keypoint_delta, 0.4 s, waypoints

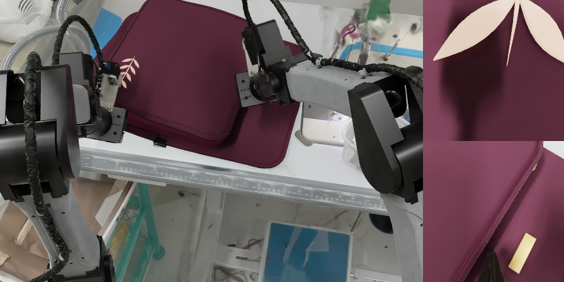R 86 781 678, -14 80 59, 97 0 24, 0. L -199 806 603, 12 86 50, 97 0 -22, 33. Camera 821, 0 82 58, 100 0 0

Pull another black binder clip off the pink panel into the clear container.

R494505504501501499501501498 L507501494477503502511503492
